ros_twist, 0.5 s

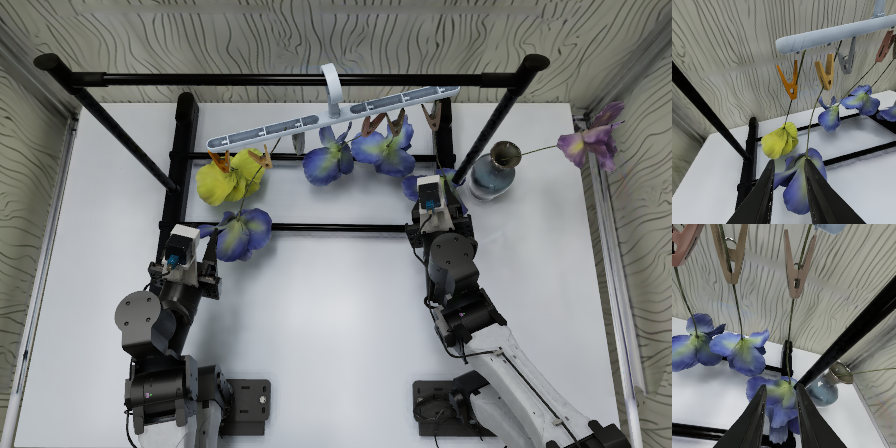R 335 -158 207, 98 -1 -20, 5 -96 29, 32. L 245 216 242, 97 -17 -19, -20 -97 -15, 32. Camera 1 -5 974, 33 2 -94, 1 -100 -2

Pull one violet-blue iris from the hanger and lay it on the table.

right_twist: {linear: {x: 0.093, y: -0.007, z: -0.031}, angular: {x: -0.03, y: 0.08, z: -0.03}}
right_gripper: {position: 0.031}
left_twist: {linear: {x: 0.000, y: 0.000, z: 0.000}, angular: {x: 0.00, y: 0.00, z: 0.00}}
left_gripper: {position: 0.031}
